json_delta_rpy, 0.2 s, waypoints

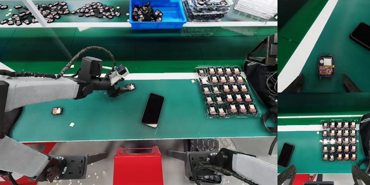R 279 -355 312, 47 1 -88, -1 -100 -2, 93. L 347 60 41, 28 -74 -62, -93 -37 3, 64. Camera 68 0 562, 41 -2 -91, -2 -100 1

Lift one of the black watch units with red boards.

{"left": {"position": {"x": 2.3, "y": -10.0, "z": 1.2}, "rotation": {"roll": -1.9, "pitch": -1.4, "yaw": -2.5}}}
